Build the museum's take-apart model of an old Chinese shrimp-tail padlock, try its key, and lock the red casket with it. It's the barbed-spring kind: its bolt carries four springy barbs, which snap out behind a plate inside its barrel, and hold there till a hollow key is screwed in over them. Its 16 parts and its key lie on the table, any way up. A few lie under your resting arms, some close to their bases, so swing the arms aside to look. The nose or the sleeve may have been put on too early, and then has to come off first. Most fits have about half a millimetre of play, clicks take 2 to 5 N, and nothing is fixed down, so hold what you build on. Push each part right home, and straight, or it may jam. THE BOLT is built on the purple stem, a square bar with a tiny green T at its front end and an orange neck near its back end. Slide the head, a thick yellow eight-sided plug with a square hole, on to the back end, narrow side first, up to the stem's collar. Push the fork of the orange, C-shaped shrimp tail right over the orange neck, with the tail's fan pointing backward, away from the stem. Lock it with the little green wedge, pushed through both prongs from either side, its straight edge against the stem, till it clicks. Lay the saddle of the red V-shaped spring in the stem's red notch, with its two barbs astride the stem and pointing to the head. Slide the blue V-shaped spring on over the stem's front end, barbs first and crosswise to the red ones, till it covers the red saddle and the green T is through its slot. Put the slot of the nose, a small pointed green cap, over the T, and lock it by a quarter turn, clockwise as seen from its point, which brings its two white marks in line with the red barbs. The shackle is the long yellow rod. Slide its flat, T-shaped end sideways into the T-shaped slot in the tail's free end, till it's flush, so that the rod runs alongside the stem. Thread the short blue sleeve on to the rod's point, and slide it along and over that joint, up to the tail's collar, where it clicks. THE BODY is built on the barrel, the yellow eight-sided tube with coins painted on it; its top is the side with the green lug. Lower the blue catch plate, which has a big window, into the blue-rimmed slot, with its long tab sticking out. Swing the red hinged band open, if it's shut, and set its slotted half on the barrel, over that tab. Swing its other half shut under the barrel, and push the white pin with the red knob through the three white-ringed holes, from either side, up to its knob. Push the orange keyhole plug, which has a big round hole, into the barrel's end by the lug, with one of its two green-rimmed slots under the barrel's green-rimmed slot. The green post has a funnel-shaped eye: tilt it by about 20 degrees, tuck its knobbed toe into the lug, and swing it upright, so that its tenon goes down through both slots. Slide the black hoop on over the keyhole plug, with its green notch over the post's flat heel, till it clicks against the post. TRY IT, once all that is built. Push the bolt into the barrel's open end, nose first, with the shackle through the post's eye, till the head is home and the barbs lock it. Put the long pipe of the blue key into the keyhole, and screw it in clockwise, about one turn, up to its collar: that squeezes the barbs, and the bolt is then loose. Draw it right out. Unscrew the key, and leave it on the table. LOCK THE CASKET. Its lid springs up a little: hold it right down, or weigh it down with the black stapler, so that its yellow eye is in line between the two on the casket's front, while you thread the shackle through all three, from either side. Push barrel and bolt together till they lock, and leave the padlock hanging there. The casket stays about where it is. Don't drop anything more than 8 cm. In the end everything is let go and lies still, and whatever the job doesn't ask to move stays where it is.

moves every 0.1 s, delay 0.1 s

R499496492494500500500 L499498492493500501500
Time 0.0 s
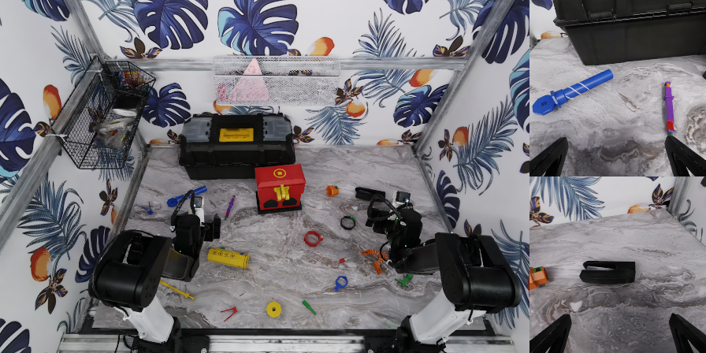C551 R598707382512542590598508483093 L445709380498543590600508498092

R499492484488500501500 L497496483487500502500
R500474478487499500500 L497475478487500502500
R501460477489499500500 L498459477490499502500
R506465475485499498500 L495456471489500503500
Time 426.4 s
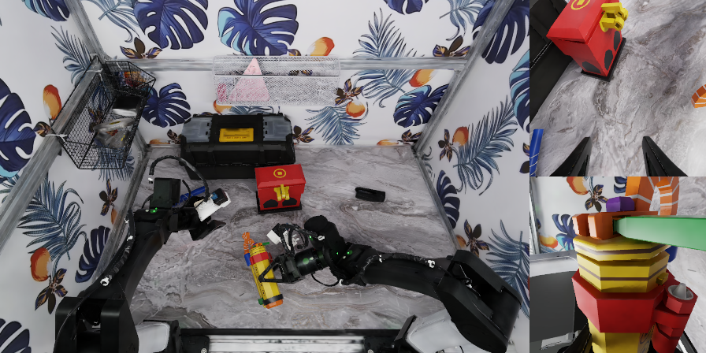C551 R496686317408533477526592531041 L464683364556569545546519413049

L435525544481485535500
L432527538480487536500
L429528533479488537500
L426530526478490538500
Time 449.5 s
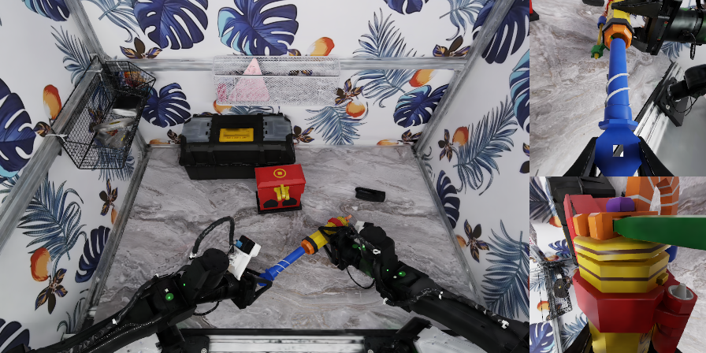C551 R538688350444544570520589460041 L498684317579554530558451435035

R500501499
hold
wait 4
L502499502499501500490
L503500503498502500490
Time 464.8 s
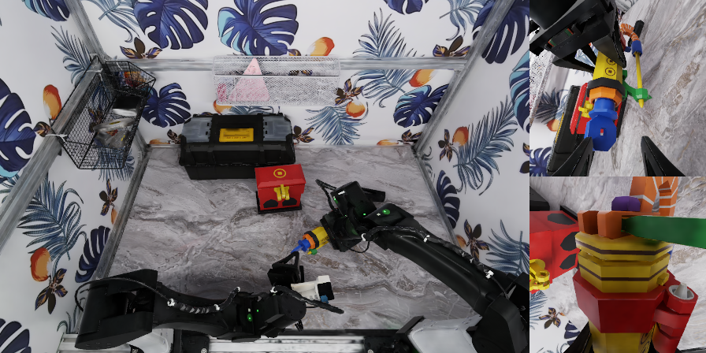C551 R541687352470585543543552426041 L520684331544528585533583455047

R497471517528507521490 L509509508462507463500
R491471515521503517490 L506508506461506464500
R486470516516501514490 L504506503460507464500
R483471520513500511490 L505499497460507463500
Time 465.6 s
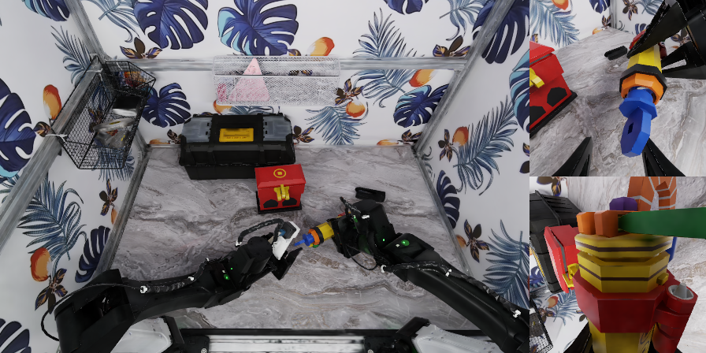C551 R544684353463569562528572437041 L517684342570539559566495425047

R489483512507499506490 L495483483457511466500
R492486510506500504490 L491480481458511468500
R494489508505500503490 L488477481458512470500
R497491505503500502490 L486472486465509472500
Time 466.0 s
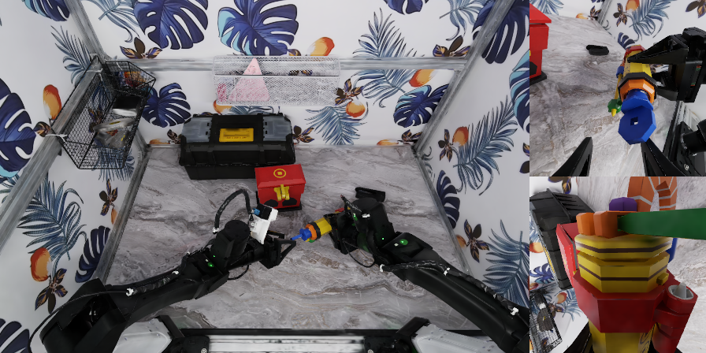C551 R542682356460564565524576440041 L513680342584534542554445436047

R498493503 L486469491471507474500
R499495502 L505483492479508482500
R499496501 L523496495486508490500
R500498501 L524501495493508495500
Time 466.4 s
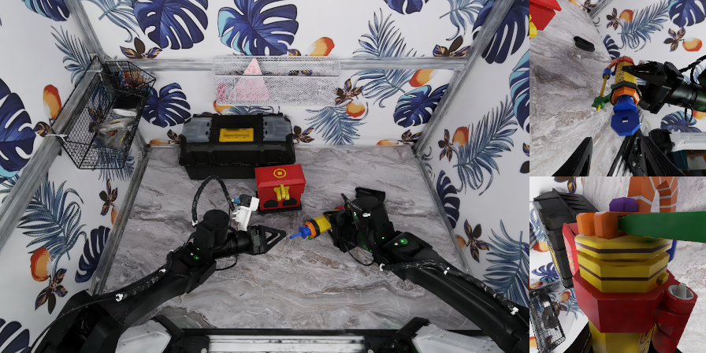C551 R541680356460563567523577441041 L509675343591526532539418457047

L518495496499506496500
L510483498504504495500
L508481499506503495500
L507483499505503496500
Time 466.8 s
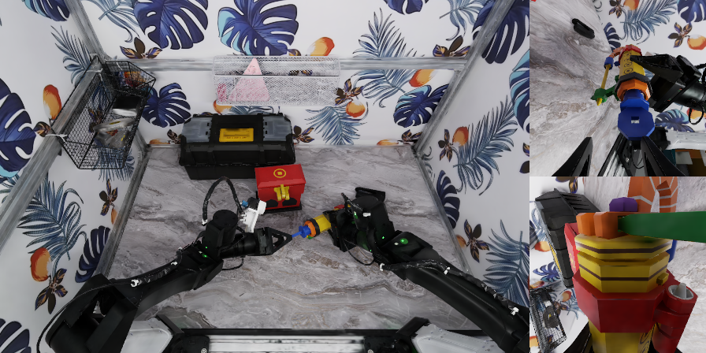C551 R541680357459562567523578442041 L512679342592528527537415463047

L507484498505504496500
L506487498505503497500
L504492498503502498500
L502497499
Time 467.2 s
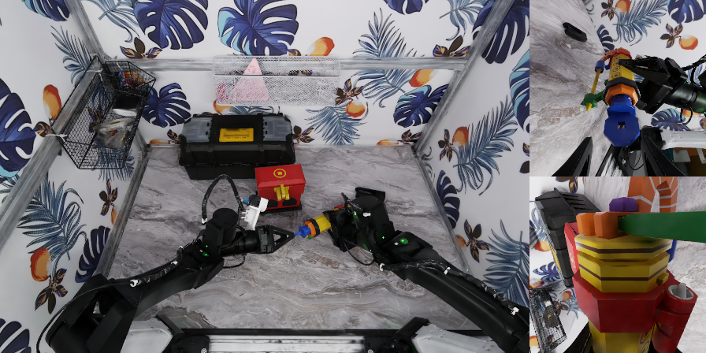C551 R541680357459562567523578442041 L514675342593524526534415459047

hold
hold
hold
hold
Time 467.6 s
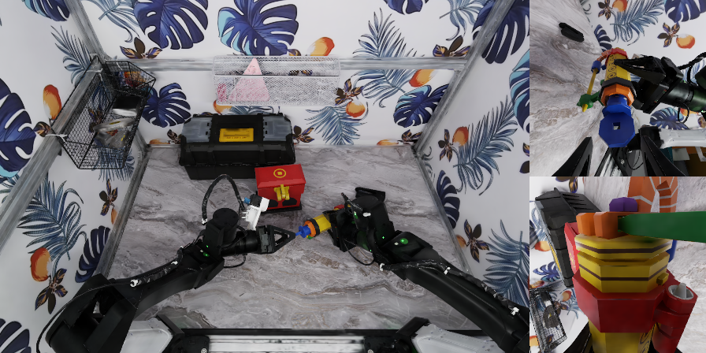C551 R541680357459562567523578442041 L514674342594523526533415458047

hold
L502501501497500498500
L504502501493500496500
L506503501490500495500
L507504501487500494500
L509503501490500495500
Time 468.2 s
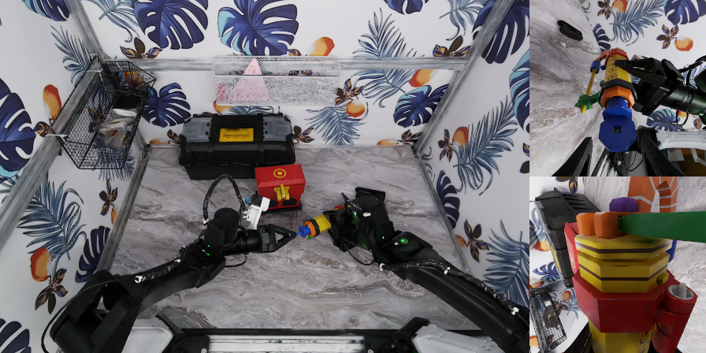C551 R541680357459562567523578442041 L515675343594522525530412462047

L510502500493500496500
L510501501496500497500
L510499502497499498500
L509500504
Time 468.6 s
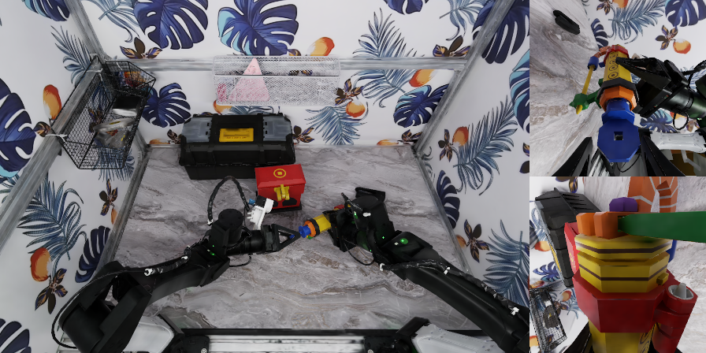C551 R541680357459562567523578442041 L518676342595520522527409467047

L509502505
L506503505498497500500
L503504505498497500500
L501503504498497500500
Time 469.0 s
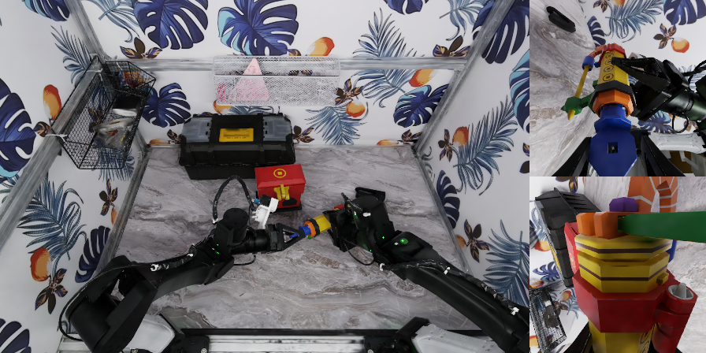C551 R541680357459562567523578442041 L521675342596520521526409467047

L500503504498497500500
L500503504498498500500
L500503503498498500500
L500503503
